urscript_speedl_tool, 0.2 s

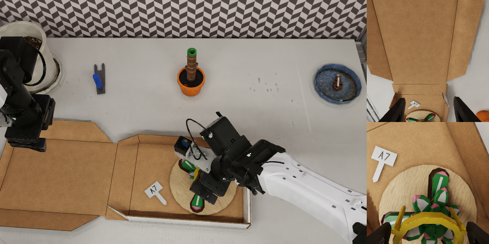R 50 782 265, -36 91 20, 47 -1 88, 90. L -309 675 317, 0 100 -1, 7 1 100, 60. Camera 851, 0 89 46, 100 0 0

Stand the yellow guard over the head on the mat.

speedl(in_tool([0.083, 0.004, -0.176, 0.00, 0.00, 0.00]), a=5) # right
rq_move(10) # right
speedl(in_tool([0.000, 0.000, 0.000, 0.00, 0.00, 0.00]), a=5) # left
rq_move(92) # left
